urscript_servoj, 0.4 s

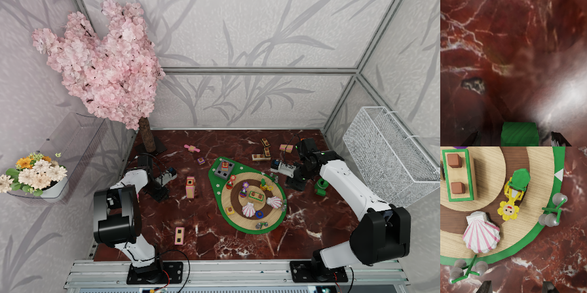R joints 10 85 70 -60 -10 -54, 301 -221 137, 22 22 -95, 89 -43 11, 39. L joints 10 95 54 -39 11 50, 312 325 20, 20 -16 -97, -66 -75 -1, 52. Camera -128 68 882, 64 -1 -77, -1 -100 0
servoj([0.1729, 1.4816, 1.2187, -1.0483, -0.1769, -0.9416]) # right
rq_move(148) # right
servoj([0.1683, 1.6624, 0.9502, -0.6787, 0.1948, 0.8799]) # left
rq_move(112) # left

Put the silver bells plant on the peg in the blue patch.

rq_move(147) # right
servoj([0.1637, 1.6624, 0.9380, -0.6765, 0.1854, 0.8685]) # left
rq_move(113) # left
